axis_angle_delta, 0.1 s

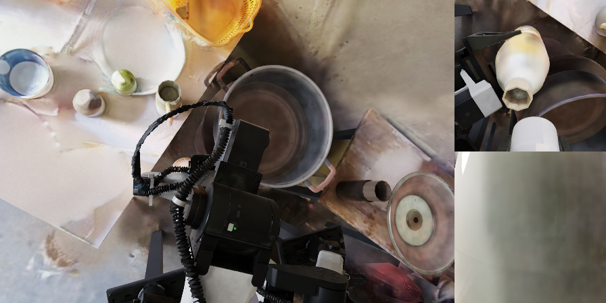R 278 93 69, 99 10 -8, 10 -99 3, 82. L 281 80 231, 8 -4 -100, 97 -22 8, 32. Camera 331 145 714, -1 -24 -97, -18 -96 24

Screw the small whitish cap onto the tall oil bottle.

right position: 0.0 0.2 0.6; rotation: 0.84 -0.14 0.52 0.8; gripper: 4.1
left position: -0.3 0.2 0.0; rotation: 0.18 0.86 -0.48 0.6; gripper: 0.0
